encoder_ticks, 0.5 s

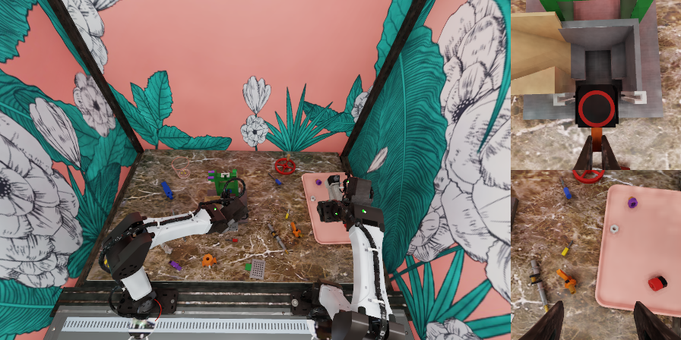R joints -12 61 64 -60 -13 -18, 267 -326 222, 57 10 -82, 17 -99 -1, 64. L joints -53 101 67 -38 -25 -51, 285 48 67, 49 3 -87, 5 -100 -1, 10. Camera -122 -60 910, 63 -1 -78, 1 -100 2
1909,2742,2782,1365,1904,1838,64,1449,3202,2806,1619,1768,1467,10

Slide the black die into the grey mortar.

1909,2742,2782,1365,1904,1838,63,1452,3228,2780,1683,1765,1465,0
